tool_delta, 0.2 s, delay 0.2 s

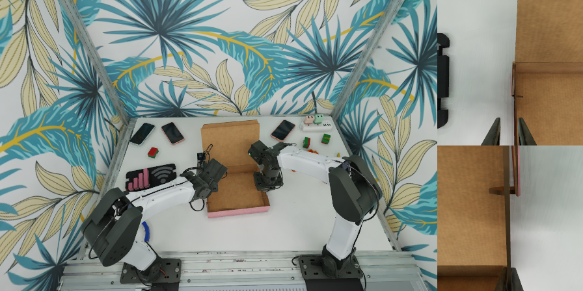R 175 803 408, -1 100 -1, 99 1 11, 2. L -72 763 427, -7 79 60, 99 1 11, 18. Camera 859, -1 78 62, 100 2 0

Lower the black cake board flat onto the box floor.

R500501501499500500514 L517434497500489497518
